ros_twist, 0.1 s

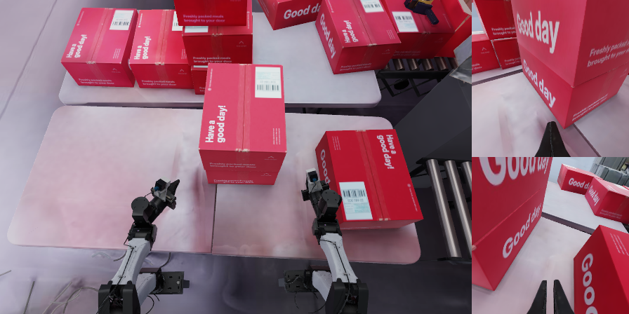R 381 -302 215, 95 12 -30, 19 -96 23, 9. L 353 218 223, 83 -53 -18, -54 -84 0, 0. Camera -17 0 1248, 42 -1 -91, -1 -100 1

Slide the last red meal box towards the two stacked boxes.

right_twist: {linear: {x: 0.006, y: -0.134, z: 0.023}, angular: {x: -0.30, y: 0.15, z: -0.32}}
right_gripper: {position: 0.019}
left_twist: {linear: {x: -0.039, y: 0.098, z: -0.020}, angular: {x: 0.03, y: 0.10, z: 0.14}}
left_gripper: {position: 0.000}
